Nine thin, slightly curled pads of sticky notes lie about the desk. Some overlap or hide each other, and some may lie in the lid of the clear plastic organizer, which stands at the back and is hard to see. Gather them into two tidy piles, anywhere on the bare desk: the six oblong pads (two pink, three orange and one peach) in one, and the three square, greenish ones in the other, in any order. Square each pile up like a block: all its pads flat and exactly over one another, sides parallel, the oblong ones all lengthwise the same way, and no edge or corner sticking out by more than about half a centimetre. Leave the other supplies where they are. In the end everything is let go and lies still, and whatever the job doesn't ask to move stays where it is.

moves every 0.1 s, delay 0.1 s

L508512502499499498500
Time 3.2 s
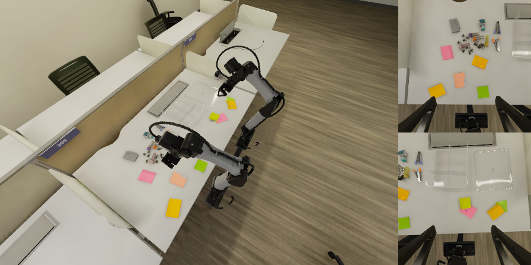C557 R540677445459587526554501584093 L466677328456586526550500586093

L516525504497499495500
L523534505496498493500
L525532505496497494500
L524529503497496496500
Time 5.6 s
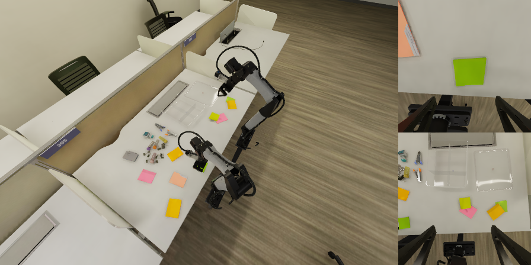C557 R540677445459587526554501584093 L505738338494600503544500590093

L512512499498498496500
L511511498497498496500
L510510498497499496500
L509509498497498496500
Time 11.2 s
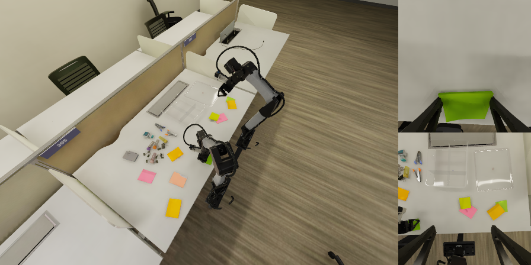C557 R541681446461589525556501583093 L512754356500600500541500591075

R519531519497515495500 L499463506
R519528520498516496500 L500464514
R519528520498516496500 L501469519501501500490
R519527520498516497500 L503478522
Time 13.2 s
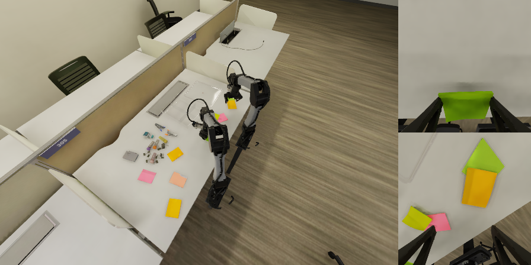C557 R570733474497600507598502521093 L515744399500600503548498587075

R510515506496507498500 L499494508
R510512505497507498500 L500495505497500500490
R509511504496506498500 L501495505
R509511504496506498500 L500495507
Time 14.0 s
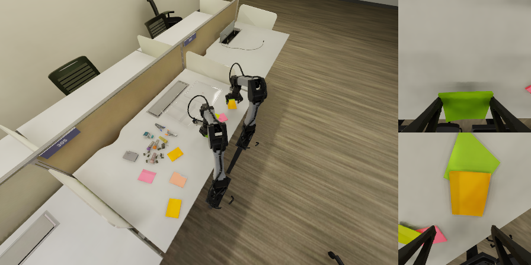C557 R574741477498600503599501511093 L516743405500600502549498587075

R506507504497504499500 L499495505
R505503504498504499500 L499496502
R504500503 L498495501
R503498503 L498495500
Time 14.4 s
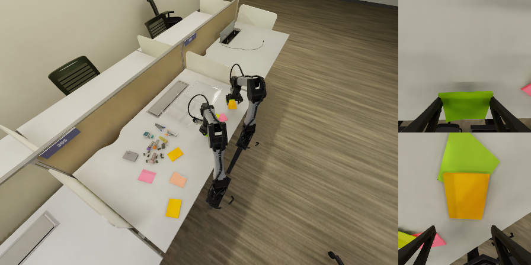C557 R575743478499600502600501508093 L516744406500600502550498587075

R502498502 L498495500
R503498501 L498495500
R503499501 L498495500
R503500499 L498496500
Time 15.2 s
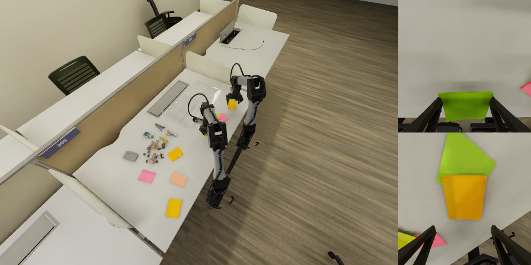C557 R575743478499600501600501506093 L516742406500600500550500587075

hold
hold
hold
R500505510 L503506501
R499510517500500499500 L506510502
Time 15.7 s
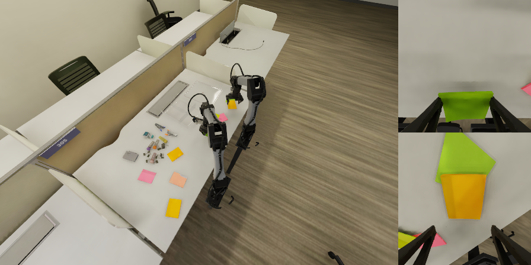C557 R575743478499600501600500506093 L515742406500600500549500587075

R500511517 L507511502
R500512514 L508516500
R500510512502501500500 L507519499
R499509513 L505518499
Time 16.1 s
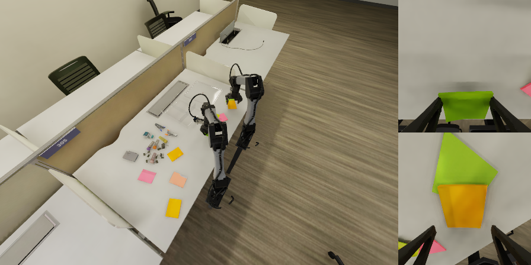C557 R575747482501600499600499506093 L517744407499600501550500587075

R499509511 L503517500
R499509508 L502516500
R500509506 L502516499
R500508505 L502514499
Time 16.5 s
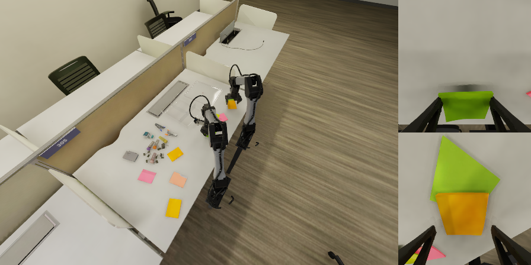C557 R575749485501600500600499505093 L518748407499600501549500587075

R500509503 L502514499
R500511500 L502514499
R501511499 L502513498
R501510498 L502511498
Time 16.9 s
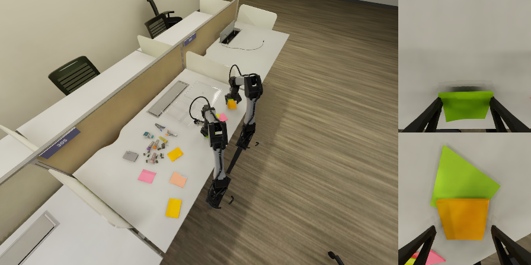C557 R575750486500600501600500505093 L518750407499600501549499587075

R501509496 L502509498
R501508495 L502507498
R501507495 L502507497
R501507495 L502506497
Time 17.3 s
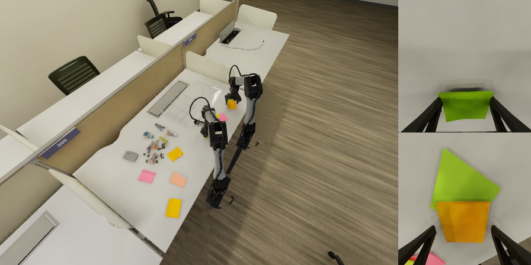C557 R575751487500600502600500505093 L518751407499600501549500587075

R501507494 L501503499
R501506495
R501503498
hold
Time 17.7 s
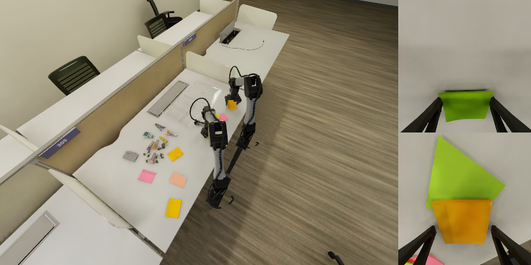C557 R575753485500600501600500505093 L518752406500600500549500587075

hold
hold
hold
R500500499500500500469 L500500500500501500519
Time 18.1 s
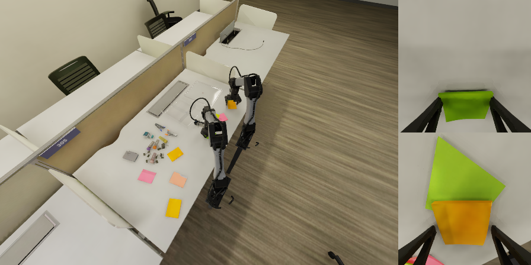C557 R575753485500600501600500505093 L518752406500600501549500587075

R500500499500500500469 L500500500500501500519
R500500499500500500483 L500500500500501500515
R500500500500500500489
R500500499500500500489
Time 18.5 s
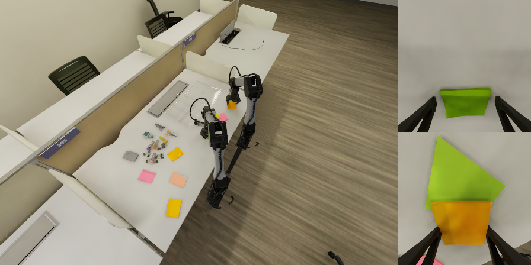C557 R575753485500600501600500505074 L518752406500600501549500587092

R500500500500500500489
R499486499 L499486500
R499471499 L498472500500499500500
R494463491500496500490 L491463494
R488456485501494500490 L484459489
R482461475503491501490 L477466477501498500500
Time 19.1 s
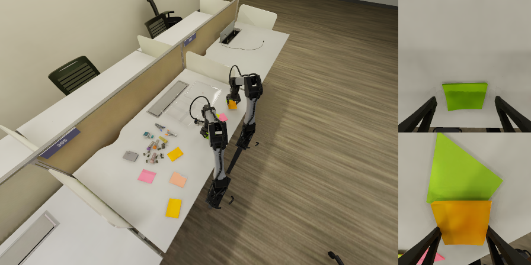C557 R575748483501600499600499505074 L518748406500600499550501587092

R476469468503489501490 L468468472502497500500
R475482461501488501490 L464474469503498501500
R476490459499489500490 L465481469502499501500
R477492461500490501490 L466486470502500501500
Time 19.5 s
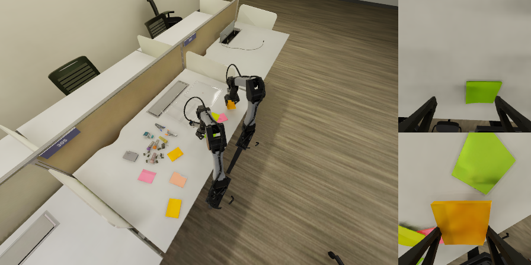C557 R568743472501600500598499518074 L507743396500600497546502589092

R477491462501490501490 L466487473503500501500
R476490463502491502490 L465486474505500501500
R475490465503491502490 L465485475505500502500
R475492465502491502490 L465485476505500502500
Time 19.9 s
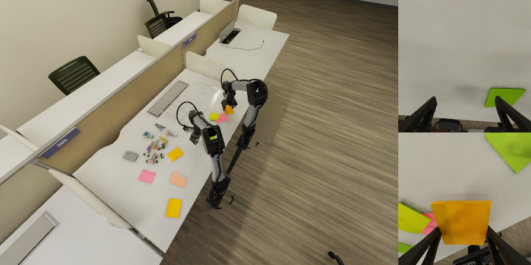C557 R561742459502600499596499529074 L497744386501600496543503590092

R475493465502492502490 L465486476505501502500
R476493465502492502490 L465487475505501502500
R476493464502492503490 L466487474505501502500
R476492464502492503490 L466486474505501503500
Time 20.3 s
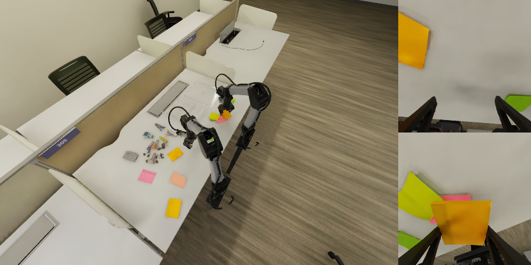C557 R555742449502600499592499538074 L487743379502600496541503591092

R475493464502493503490 L466487475504501503500
R475493464501493503490 L466487475504501503500
R476494463501493502490 L465487474504501503500
R477494463501493503490 L466488473504501503500
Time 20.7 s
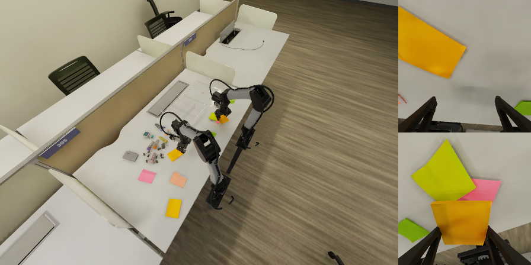C557 R547742437502600500587499549074 L477743370502600497539502592092

R477494462501493503490 L466487472503501503500
R478493462500494503490 L466487473503501503500
R476493462500494503490 L466487473503501503500
R476493462500494503490 L465487474503501503500
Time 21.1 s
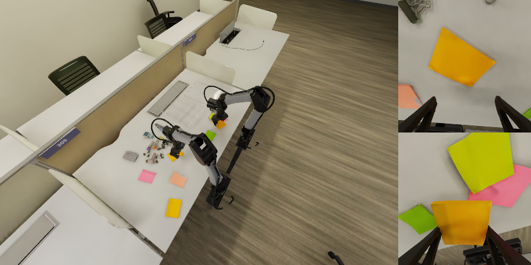C557 R540742423502600500581498559074 L465743359502600498537501593092

R475493462500494503490 L464487474503501503500
R473493463500494503490 L463488475502501503500
R471493464499494503490 L464492473
R470492464499493503490 L466495473501501500500
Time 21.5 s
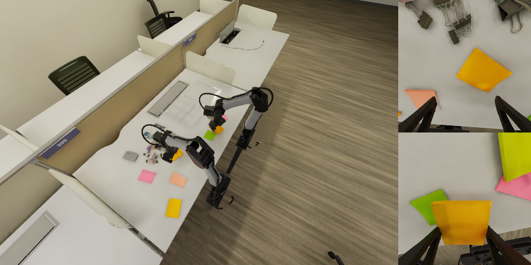C557 R534742411502600500574498567074 L454741351500600500535500594092

R470492463499493503490 L467495472
R470492461499493503490 L466494472501501500500
R470492460499493503490 L467494472501501501500
R471492460498493503490 L467494472501500501500
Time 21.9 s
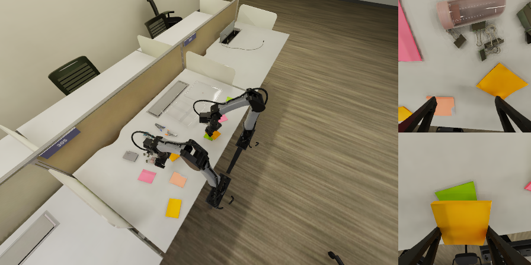C557 R526742399502600501567498574074 L443741342500600500533500594092

R472492460498492503490 L468494472
R473493460498492502490 L467494472500500500500
R474493459498492502490 L467495471
R482493471498495501490 L479495480
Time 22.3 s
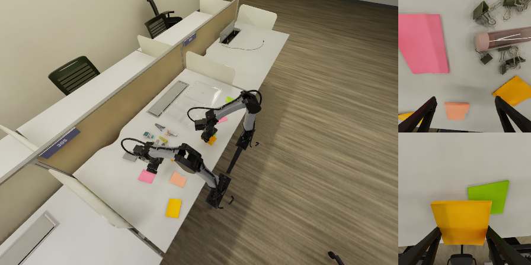C557 R519742389500600501561499580074 L433741334499600500531500595092

R485493474498495501490 L482496481
R487493476499495500490 L485497482500501499500
R485494474499495500490 L481497483
R489495478499496501490 L486497485
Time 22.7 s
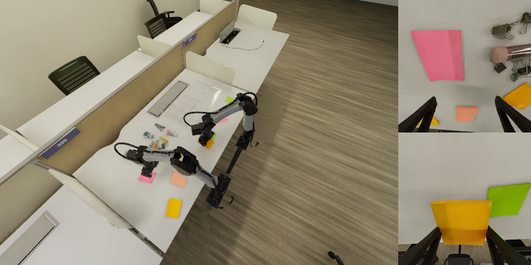C557 R513742381500600500555500583074 L426742328500600500531500595092

R492495482499497500490 L489498486
R492495485499497500490 L491498489501500500500
R490495483499496501490 L489499491
R492496484499496501490 L490500490
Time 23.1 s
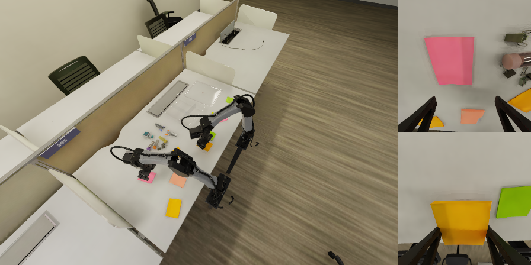C557 R511743377500600500553499585073 L423743325500600500531500595092

R493495485499497501490 L491499491
R492495486499497501490 L491499492
R492495486499497501490 L490498492
R493495487499497501490 L491498492501499501500
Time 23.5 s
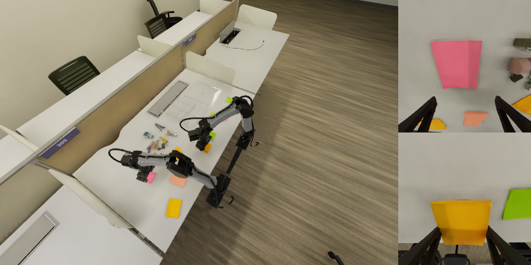C557 R510743374500600500551500586073 L421744323500600500531500595092

R495495489 L493497494
R496494491 L495496495
R497494493 L496495497
R496494493 L497495497
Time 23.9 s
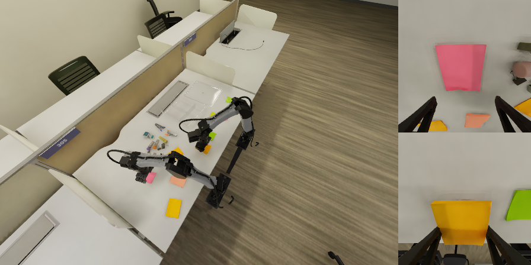C557 R509743373500600500550500587073 L420744322501600500530500595092

R496494493 L497496497
R497494493 L497496497
R498495494 L497496497
R500497497 L498497498
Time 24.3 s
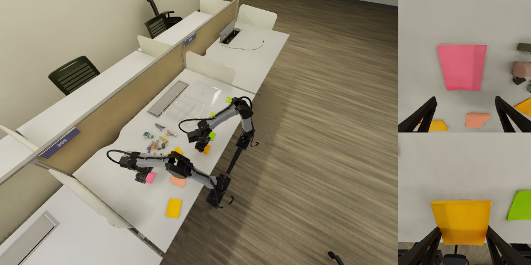C557 R508742372499600500549500587073 L419744322500600500530500595092

R501498499
hold
hold
hold
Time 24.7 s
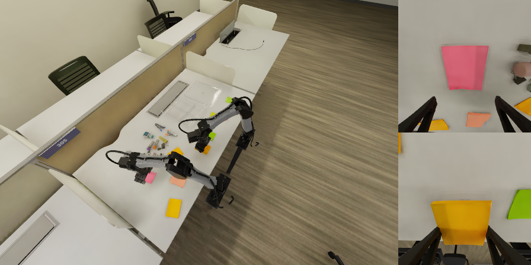C557 R509742371500600500549500587073 L419743321500600500530500595092

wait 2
R495506503 L495508504499500501500
R492512506 L490513506498501501500
R491515508 L487515507
R491517507 L488516505
R493516506 L492513505498500502500
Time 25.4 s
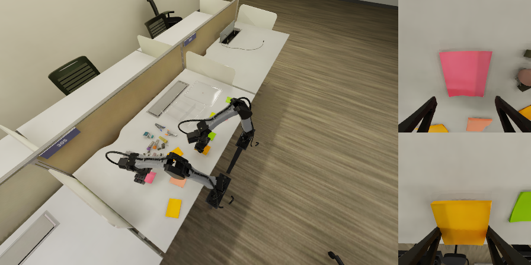C557 R507745372500600500550500587073 L417748321501600499530500595092

R496516505 L494510505498500502500
R498516505 L494509505498500502500
R501517506 L496510505
R502518506 L496510504
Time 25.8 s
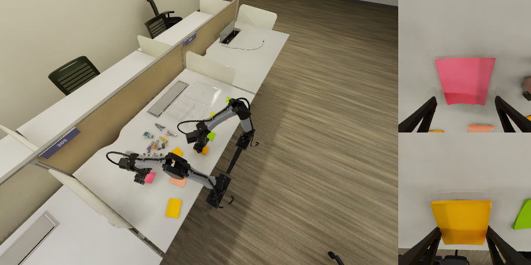C557 R505747372498600499550502587073 L416751322501600498531501595092

R503518505 L496510503
R503516505 L498510503
R503513504 L500510502
R503510505 L502509502
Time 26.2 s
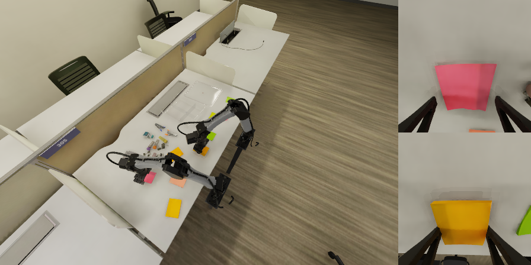C557 R505750372498600499550502587073 L415752322499600499531502595092

R503509505 L502507502
R504509505 L502507502
R504509505 L503507502
R504508504 L502505502
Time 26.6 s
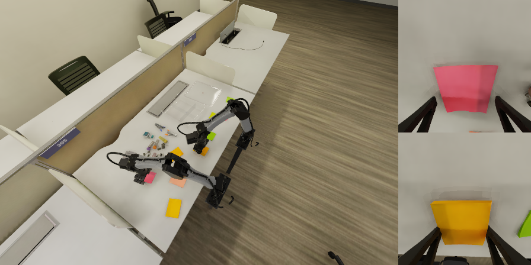C557 R505750373498600499549502587073 L415753322499600498531502595092

R502505503 L501503502
R500502501
hold
hold
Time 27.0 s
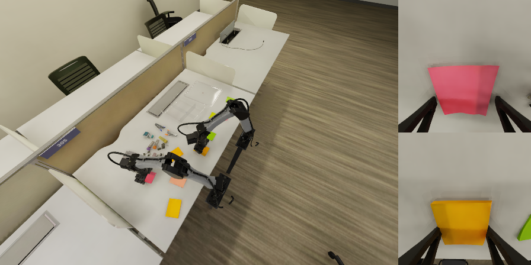C557 R506752373499600499549501587073 L415754323500600498531502595092

hold
hold
R500499500500501500520 L499500500500500501469
R500499500500501500520 L499500500500500501469
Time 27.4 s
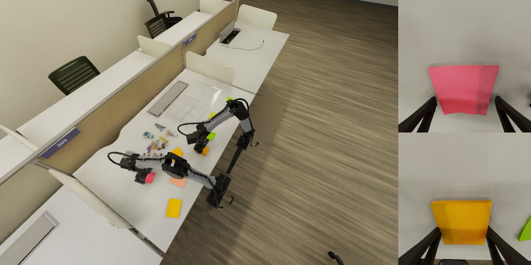C557 R506752373499600499549501587075 L415754323499600498530503595086

R501499500500501500516 L500500500500500500483
R500499500 L501500500500500500488
L501500500500500500488
L501500499500500500488
R501485500 L501489499
R501470499500499500500 L501478498
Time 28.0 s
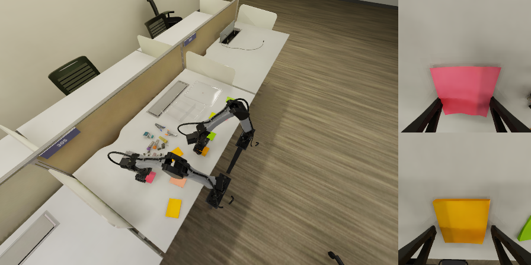C557 R506752374500600500549501587092 L415754323499600497530503595074

R506462508 L505469500500501499490
R508457516 L508460502
R516463528 L516463507
R521473535 L525466512501502500490
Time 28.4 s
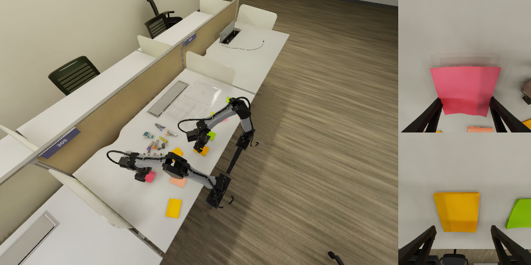C557 R507743378499600499550501587092 L416750323501600497531503595074

R528486538500497500500 L531468515501503502490
R528493537500496499500 L530469517502502504490
R526493536500495501500 L526473517503502505490
R523492535500495502500 L522477517503501506490
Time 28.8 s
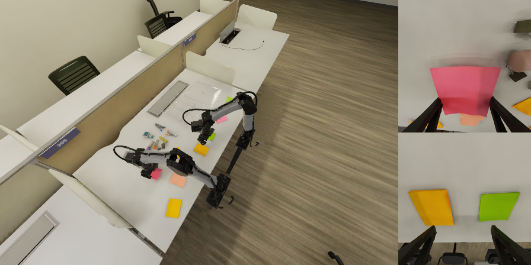C557 R517742391502600500551499586092 L429746328505600496534503594074

R521492535500494503500 L521480517503501506490
R519492535500494504500 L522482517503501505490
R519494535500494504500 L522481518503501506490
R520494535500494504500 L523481518504501506490
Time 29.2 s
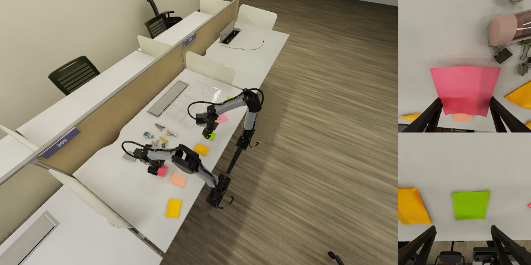C557 R525741403502600499551499586092 L438746333504600495537503593074

R519494535500494504500 L523481518504500505490
R519494536501493503500 L523481518504500505490
R519494536501493503500 L523483519504500505490
R519495535501493503500 L525484519504500504490
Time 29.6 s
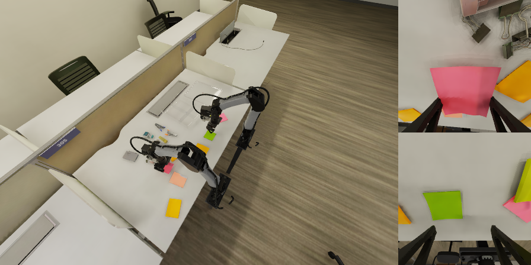C557 R532741416502600499551500586092 L447745337503600495538503592074

R521495536501493503500 L525484519504500504490
R521495536501492503500 L524483519504500504490
R521495536501492503500 L525484518504500504490
R521495535502492502500 L525484518504500504490
